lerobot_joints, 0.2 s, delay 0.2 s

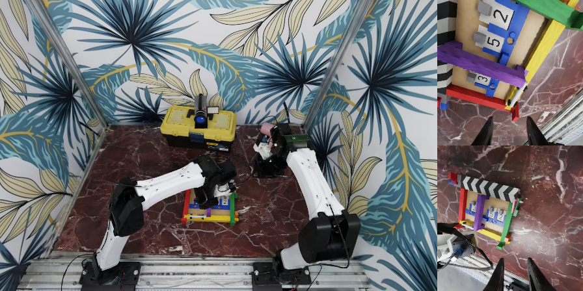R joints 6 86 85 -77 -20 -4, 289 -218 216, 13 36 -92, 22 -92 -33, 23. L joints -57 122 110 -82 -4 12, 224 -20 113, 0 11 -99, -94 -34 -3, 35. Camera -109 -63 898, 62 -1 -79, 0 -100 2
{"right_j1.pos": 5.7, "right_j2.pos": 86.1, "right_j3.pos": 84.7, "right_j4.pos": -77.2, "right_j5.pos": -19.9, "right_j6.pos": -4.1, "right_grip.pos": 25, "left_j1.pos": -57.1, "left_j2.pos": 122.5, "left_j3.pos": 110.0, "left_j4.pos": -82.0, "left_j5.pos": -3.7, "left_j6.pos": 12.1, "left_grip.pos": 39}

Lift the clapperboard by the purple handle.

{"right_j1.pos": 5.7, "right_j2.pos": 86.1, "right_j3.pos": 84.6, "right_j4.pos": -76.9, "right_j5.pos": -19.7, "right_j6.pos": -4.3, "right_grip.pos": 26, "left_j1.pos": -54.0, "left_j2.pos": 128.6, "left_j3.pos": 117.0, "left_j4.pos": -85.6, "left_j5.pos": -0.3, "left_j6.pos": -7.6, "left_grip.pos": 39}
